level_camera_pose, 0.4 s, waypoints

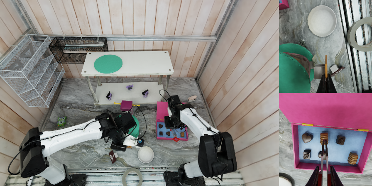R 199 796 393, 0 99 16, 100 0 5, 20. L -64 746 259, 23 97 -2, -22 3 -98, 2. Camera 882, 1 78 63, 100 -1 0
R550699348500599516600500505020 L484687315523597498478503402002

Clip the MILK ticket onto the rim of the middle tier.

R550699348500599516600500505013 L484686316523597499479504402000
